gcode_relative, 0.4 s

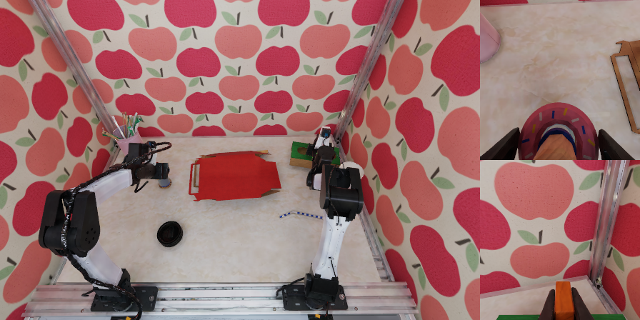R 577 -421 165, 97 -23 4, -23 -97 1, 14. L 456 271 104, 65 -5 -76, -8 -100 0, 73. Camera -139 -82 861, 65 1 -76, -1 -100 -2

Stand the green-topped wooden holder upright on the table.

T1 G91 G1 X6.1 Y1.3 Z-9.3 A-0.1 B-0.5 C0.0 S0.0
T2 G91 G1 X0.0 Y0.0 Z0.0 A0.0 B0.0 C0.0 S68.5
